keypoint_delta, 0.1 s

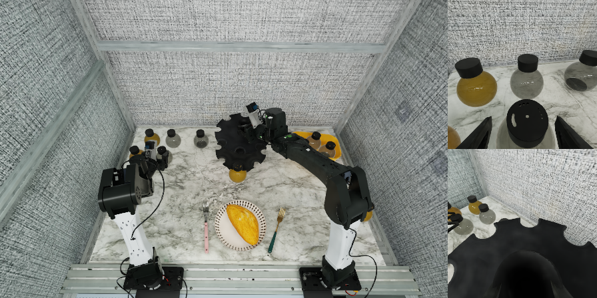R 84 636 643, -61 39 69, 76 1 66, 38. L -296 795 630, 18 22 96, 98 -1 -18, 67. Camera 888, 0 77 63, 100 0 0

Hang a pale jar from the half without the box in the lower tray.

R500500500505500503496500496 L502499505503493502494492502
